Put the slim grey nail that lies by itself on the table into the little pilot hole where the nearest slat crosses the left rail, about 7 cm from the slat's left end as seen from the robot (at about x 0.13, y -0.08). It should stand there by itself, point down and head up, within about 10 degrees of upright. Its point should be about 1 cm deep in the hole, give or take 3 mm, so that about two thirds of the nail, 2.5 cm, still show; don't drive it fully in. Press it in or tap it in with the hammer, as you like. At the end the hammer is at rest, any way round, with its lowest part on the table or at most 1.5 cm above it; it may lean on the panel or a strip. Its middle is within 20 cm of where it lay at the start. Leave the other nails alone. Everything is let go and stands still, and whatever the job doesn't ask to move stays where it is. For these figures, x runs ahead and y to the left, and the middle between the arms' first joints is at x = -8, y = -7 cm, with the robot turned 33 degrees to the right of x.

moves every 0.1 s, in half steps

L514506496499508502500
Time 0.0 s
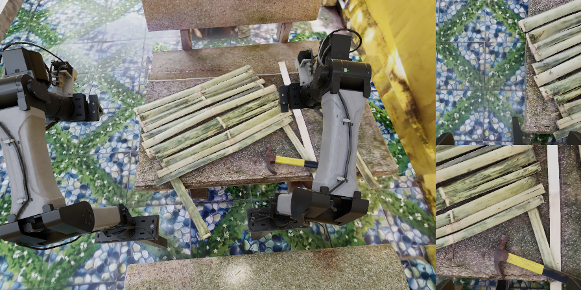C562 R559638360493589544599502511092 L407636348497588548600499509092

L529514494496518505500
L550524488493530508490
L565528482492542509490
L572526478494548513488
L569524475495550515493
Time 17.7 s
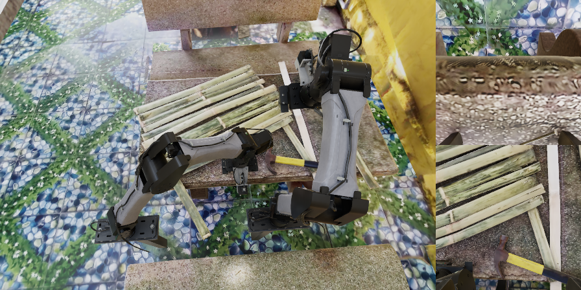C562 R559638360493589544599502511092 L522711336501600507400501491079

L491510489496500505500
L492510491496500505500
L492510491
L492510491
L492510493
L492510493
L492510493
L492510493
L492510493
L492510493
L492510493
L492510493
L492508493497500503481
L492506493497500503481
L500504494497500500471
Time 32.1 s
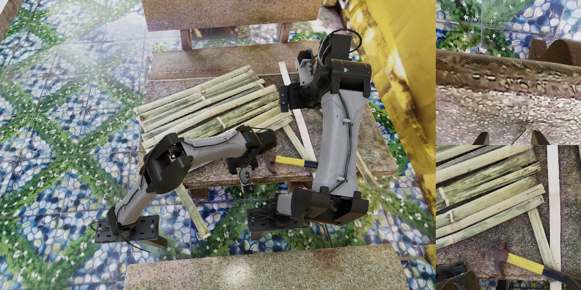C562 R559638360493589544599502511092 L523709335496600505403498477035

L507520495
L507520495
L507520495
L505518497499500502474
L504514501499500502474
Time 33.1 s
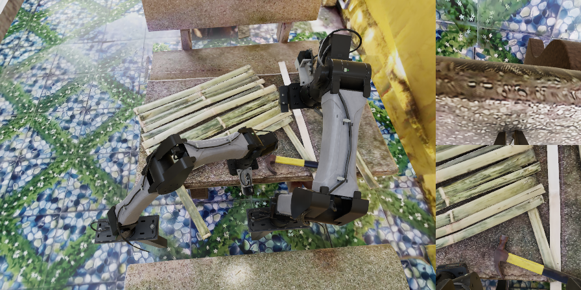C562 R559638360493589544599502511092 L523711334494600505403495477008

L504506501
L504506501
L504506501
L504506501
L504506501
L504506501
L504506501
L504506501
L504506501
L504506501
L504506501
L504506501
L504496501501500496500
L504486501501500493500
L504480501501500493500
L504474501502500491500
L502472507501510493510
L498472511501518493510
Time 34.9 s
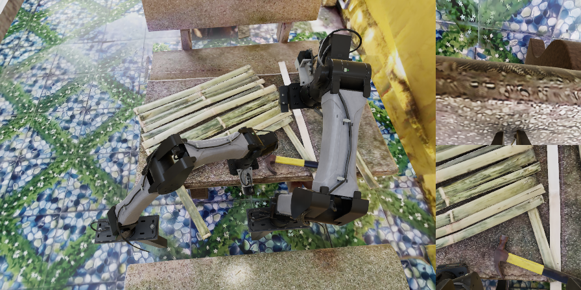C562 R559638360493589544599502511092 L523711335495600505403496478014

L494472516500524494506
L488474516500528497507
L486474520500530497507
L482474524500530497500
L479474524501522498500
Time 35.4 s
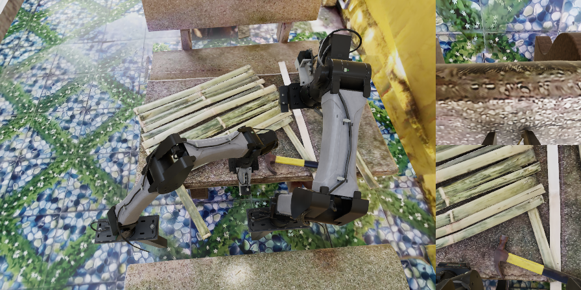C562 R559638360493589544599502511092 L524711336498600504400498493024

L479474521503514500500
L478474510502508501500
L479474500500506503500
L480474499
L479474497
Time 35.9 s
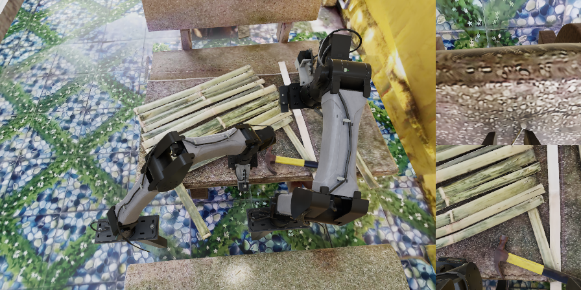C562 R559638360493589544599502511092 L524711338499600505400499497024

L480476496
L480476496
L481476497
L487478500
L492486501
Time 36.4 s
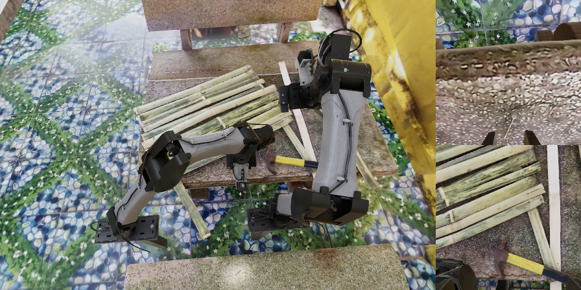C562 R559638360493589544599502511092 L523708338499600505400499498024

L494496500
L497504497
hold
hold
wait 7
L509504502494500498508
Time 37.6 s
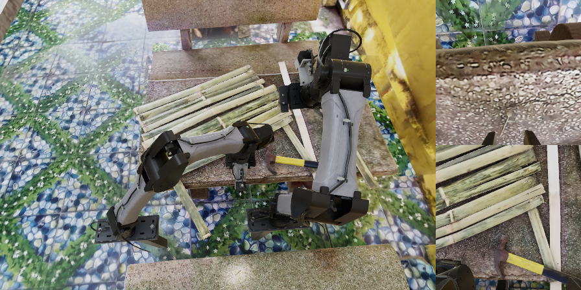C562 R559638360493589544599502511092 L522707337498600505400498498026

L514504502488498495508
L517508502490498497500
L520514501490498497500
L515526497490500499500
L510536495489500504500
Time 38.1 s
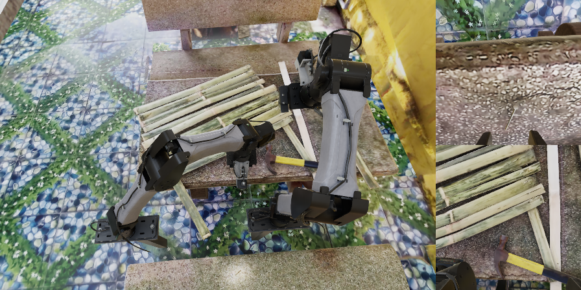C562 R559638360493589544599502511092 L523707338499600504400500497031

L510534495490500502500
L511530496490500502500
L510528495492500501500
L510528495490500502500
L508526497492500501500
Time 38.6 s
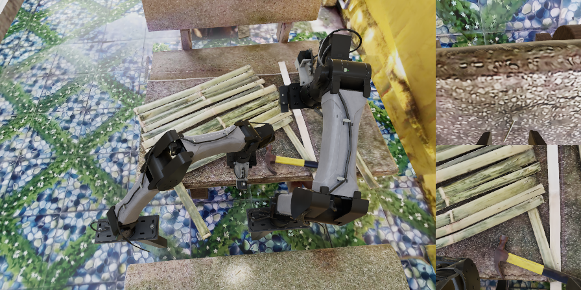C562 R559638360493589544599502511092 L523710338498600502400498497031

L508524497492500501500
L508520497492500501500
L508518497493500499500
L510518495493500499500
L508518497493500499500
L510516498494500500500
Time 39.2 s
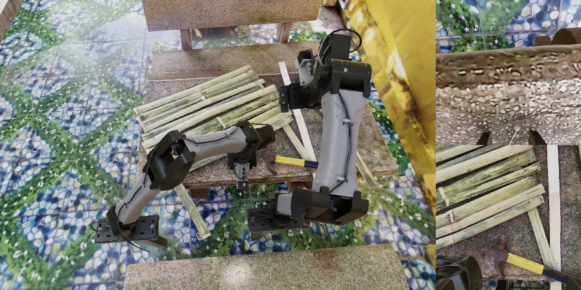C562 R559638360493589544599502511092 L523711338497600501400497497031

L507510498
L503508497
L498508496
L497506497
L497506497
L497506497
L497506497
L497506497
L497506497
L497506497
L497506497
L500504497500500500488
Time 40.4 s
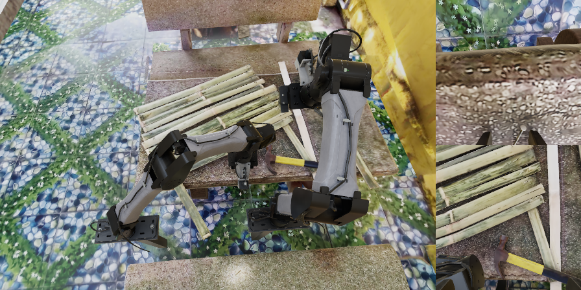C562 R559638360493589544599502511092 L524712338498600500400498497029

L503502497500502500488
L501502498500502500481
L500502500502500501487
L500502500502500501494
L506502502
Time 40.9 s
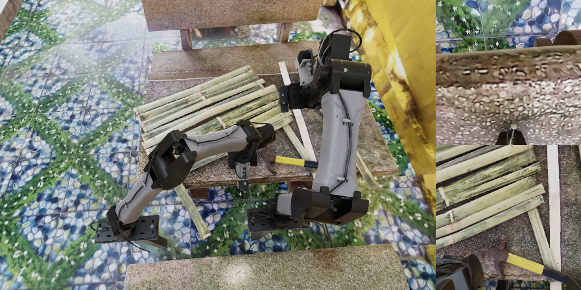C562 R559638360493589544599502511092 L524712338497600499400497497006

L505502504
L505502504
L505502504
L505502504
L505502504
L505502504
L505500504
L505502504
L505502504
L505502504
L505502504
L507502504
L510504503
L510504503503500497494
L510504503503500497494
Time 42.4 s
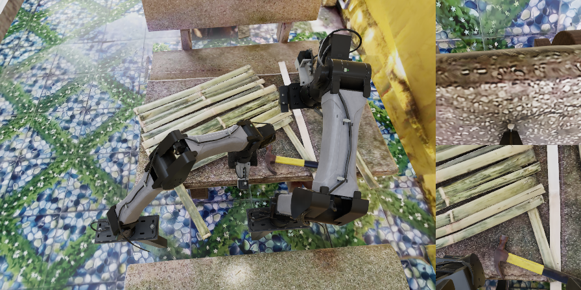C562 R559638360493589544599502511092 L524712338496600499400496497001

L511504502
L511504502
L511504502
L510496503502500494500
L510490503504500493500
L507482504504500493500
L507474504505500491500
L507464504506500490500
L507452504508500488500
L507454504508500488500
L507454504508500488500
L507454504508500488500
L507454504508500488500
L507454504508500488500
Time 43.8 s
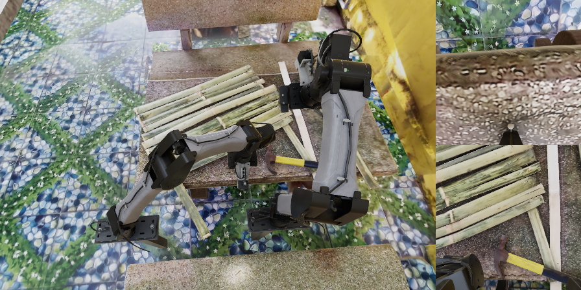C562 R559638360493589544599502511092 L523711338497600499400497497001

L507456504506500490500
L509456505506500490500
L509464505505500491500
L506478502502500494500
L502496501
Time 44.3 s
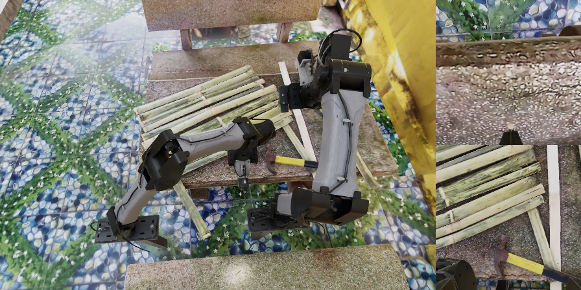C562 R559638360493589544599502511092 L524705339502600502400502497001

L500506500
L500506500
L500506500
L500506500
L500506500
L500506500
L500506500
L500506500
L500506500
L497500497503492503500
L494492495506484502500
L489482491513470503500
L485472487519460503500
L481458489526452501500
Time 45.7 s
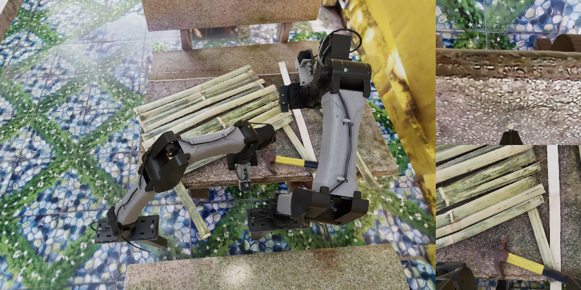C562 R559638360493589544599502511092 L523706336499600503401499486001

L483444496531448498500
L482444503532446496500
L480454504532444493500
L476466503532444493500
L475470502533444492500
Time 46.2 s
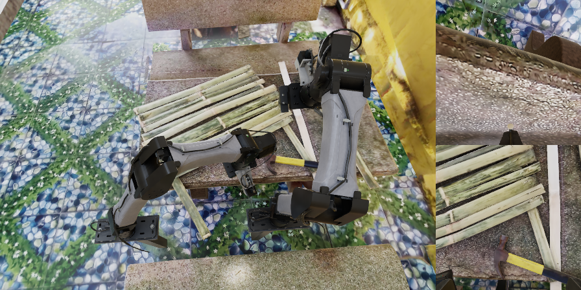C562 R559638360493589544599502511092 L519701332496599516409503458001

L479468503535444487500
L482466506536446486500
L481466507537446482500
L481468510537446479500
L479468509538446477500
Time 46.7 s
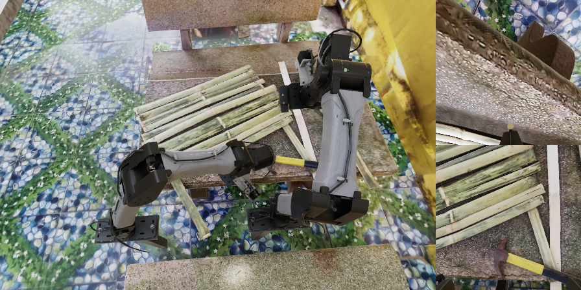C562 R559638360493589544599502511092 L514700330493596529425514435001

L481466510538448474500
L482468508539448473500
L481468510538450472500
L482468511537450469500
L481468513537450466500
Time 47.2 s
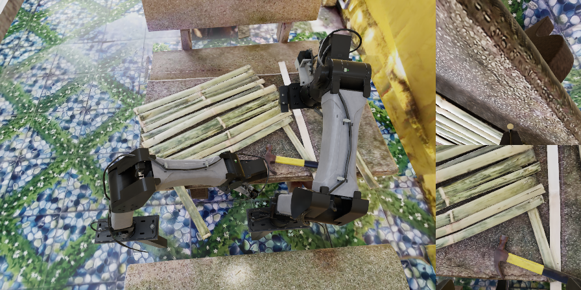C562 R559638360493589544599502511092 L509699327493591541447532421001

L480466511538450464500
L481466510540452463500
L482466511540454460500
L480468511538454459500
L480468514538454456500
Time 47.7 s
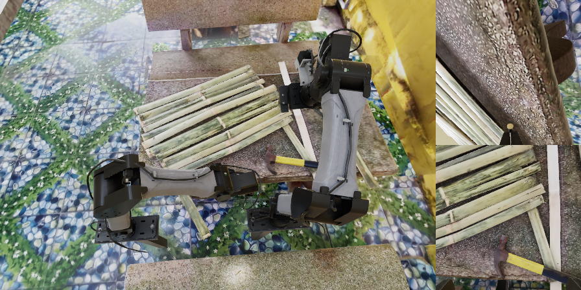C562 R559638360493589544599502511092 L502698325495585553474550418001

L481466513538454456500
L481468513538456453500
L481468513538458453500
R487510494503492503500 L478468513537458450500
R473520485508484507500 L480466514539460449500
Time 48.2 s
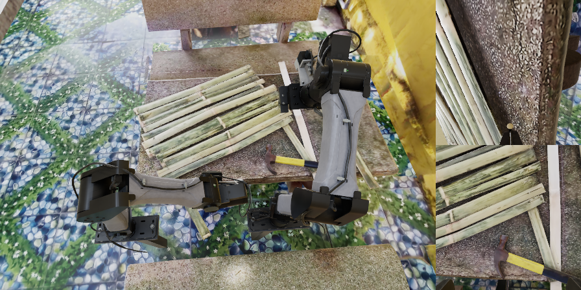C562 R558639360492590544599503511092 L496698324497577564503564423001

R453536475511470512500 L478466513537460448500
R438536471520460517500 L478466513537462445500
R427536474526454519500 L478466513535462443500
R422536478529450522500 L478468513535464443500
R421534482530448520500 L478468513537466442500
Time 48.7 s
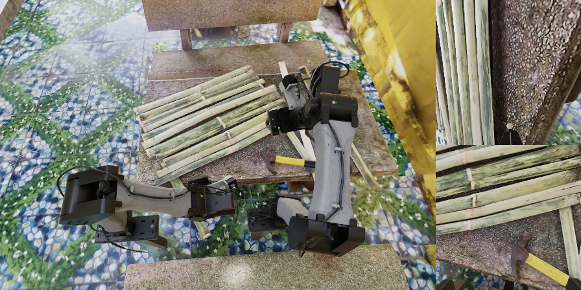C562 R549650351475586545594511532092 L489698322501568573533569435001

R417534484531446522500 L478468513535466441500
R415532482531444522500 L475466513535468441500
R415532479530444523500 L478464513535468438500
R415530477530444523500 L475466513534470436500
R414530474532444525500 L474468512534470436500
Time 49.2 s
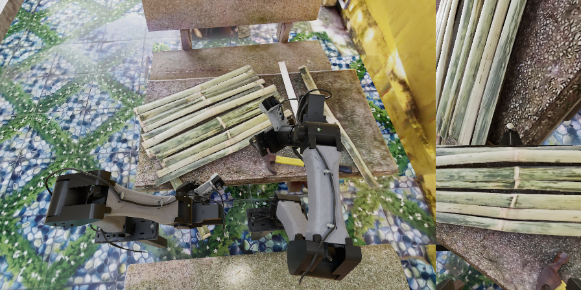C562 R535661344452576543579516559092 L481699321506558581560563450001

R416530472532446525500 L474468512532472435500
R416530472530446526500 L474466512532472435500
R416528472530446526500 L474466512530474434500
R417530471530446526500 L472466511530476434500
R418528469530448526500 L472468511530476434500
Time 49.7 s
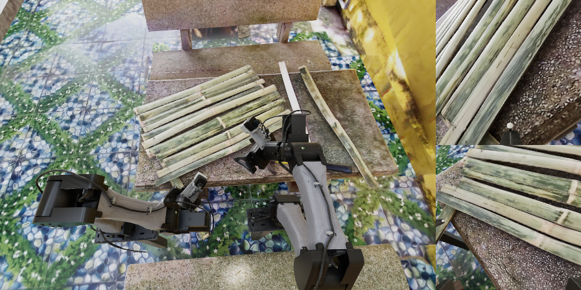C562 R521672337431565533555517582092 L474699321510548587582546465001

R418528469532448527500 L471468509530478434500
R439510482526462522500 L482466511527482447500
R441510483526464522500 L481466510524484447500
R436514482527462523500 L481466510526484446500
R442518479521466521500 L479468509525488453500
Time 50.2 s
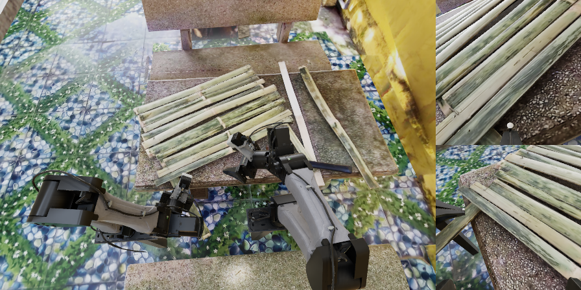C562 R510680332419554521532512594092 L469700320513539591593526475001

R440524480519468521500 L479470509523488454500
R436524485521470521500 L479468509523488451500
R431536483517470520500 L479468509523488451500
R431536485514476520500 L478470507523490451500
R438526499517482520500 L479468509523490454500
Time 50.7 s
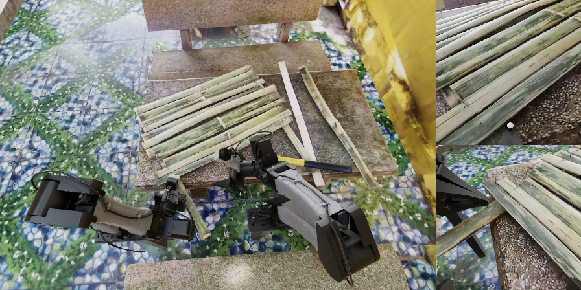C562 R499692326413548507513509599092 L465701321516532593598508481001

R444516507518488518500 L484468507522492459500
R451508514520492517500 L486468507521492463500
R459500514518496516500 L489468506520492467500
R467496514517498514500 L489470506519494472500
R472496511514500512500 L489472506518494476500
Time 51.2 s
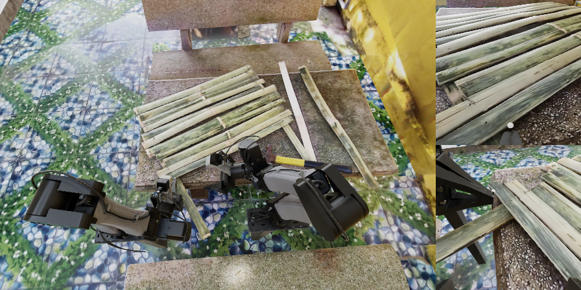C562 R492698326410544503506506600092 L462700321517527595599493484001

R478498507511500509500 L488474505518496482500
R480500504509500508500 L490472505518496482500
R483504504506500508500 L489474506519496484500
R485506503505500507500 L489474506519496484500
R486504501505498507500 L489474506519496484500
